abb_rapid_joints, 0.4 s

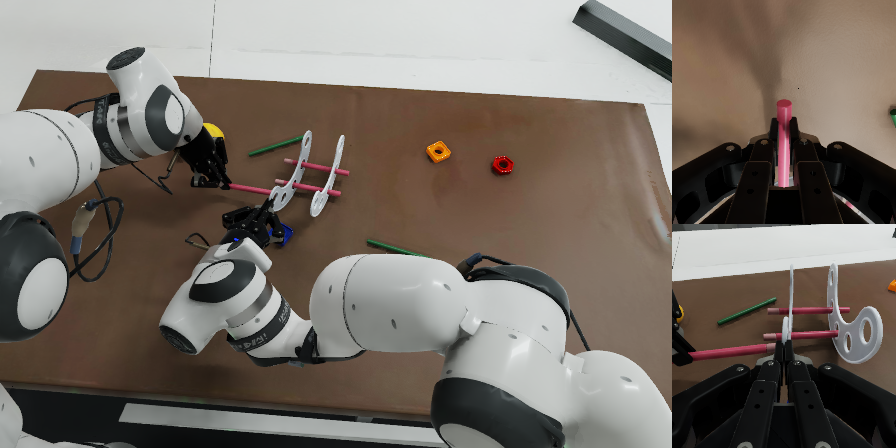R joints 51 42 17 -89 -90 103 128, 510 154 95, 92 -24 -32, -25 -97 0, 4. L joints -18 18 7 -113 -25 128 -74, 588 265 47, -5 -29 -95, 99 -16 0, 11. Camera 14 -5 929, 48 2 -87, 6 -100 1
T_ROB_R: MoveAbsJ [51.1,41.7,16.8,-89.5,-89.9,102.5,128.0], vmax, fine, tool0;
T_ROB_R: g_MoveTo 4.4;
T_ROB_L: MoveAbsJ [-17.8,18.2,6.6,-113.1,-24.9,127.9,-73.7], vmax, fine, tool0;
T_ROB_L: g_MoveTo 11.1;

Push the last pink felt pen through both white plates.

T_ROB_R: MoveAbsJ [50.9,41.7,16.7,-89.8,-89.8,101.7,127.9], vmax, fine, tool0;
T_ROB_R: g_MoveTo 0.0;
T_ROB_L: MoveAbsJ [-15.4,19.0,7.6,-112.0,-24.9,126.2,-69.7], vmax, fine, tool0;
T_ROB_L: g_MoveTo 0.2;
